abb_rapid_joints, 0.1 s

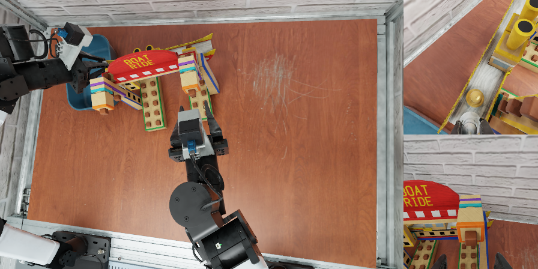R joints 37 80 51 19 22 7, 399 -91 284, 96 24 -17, 23 -97 -7, 44. L joints -4 121 109 -42 28 33, 529 179 189, 48 -51 -71, -73 -68 0, 14. Camera 318 -181 696, 9 17 -98, 7 -98 -17
T_ROB_R: MoveAbsJ [36.6,80.3,51.1,19.3,22.0,7.3], vmax, fine, tool0;
T_ROB_R: g_MoveTo 43.6;
T_ROB_L: MoveAbsJ [-4.4,121.0,109.2,-42.1,28.3,33.2], vmax, fine, tool0;
T_ROB_L: g_MoveTo 14.3;

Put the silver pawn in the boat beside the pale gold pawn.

T_ROB_R: g_MoveTo 44.2;
T_ROB_L: MoveAbsJ [-4.4,120.7,107.6,-40.1,28.3,33.1], vmax, fine, tool0;
T_ROB_L: g_MoveTo 0.0;
